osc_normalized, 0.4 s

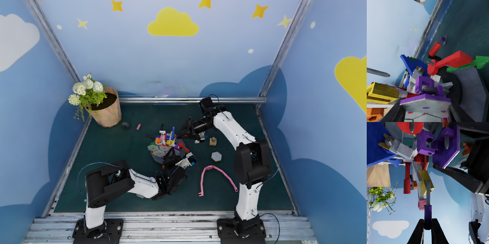R 341 -37 226, -14 87 -47, -99 -16 -1, 8. L 312 -16 118, 99 -4 -16, -16 -48 -86, 53. Camera -122 -54 889, 63 0 -77, 0 -100 0

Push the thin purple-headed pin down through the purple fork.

[0.000, 0.000, 0.000, 0.000, 0.000, 0.000, 1.00, 0.028, -0.012, -0.005, 0.000, 0.000, 0.000, 0.74]
